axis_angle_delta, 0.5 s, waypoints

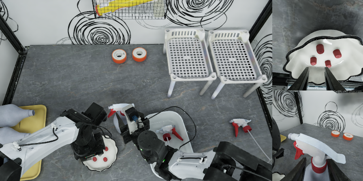R 312 36 151, 84 53 -15, 53 -85 0, 45. L 192 147 46, -16 -9 -98, 34 -94 3, 33. Camera 6 1 845, 50 -1 -87, -2 -100 0

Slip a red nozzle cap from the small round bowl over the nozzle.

right position: 0.2 -0.1 0.0; rotation: -0.77 -0.50 -0.38 0.5; gripper: 3.8
left position: -0.4 0.5 -0.9; rotation: 0.82 0.57 -0.03 1.3; gripper: 3.1
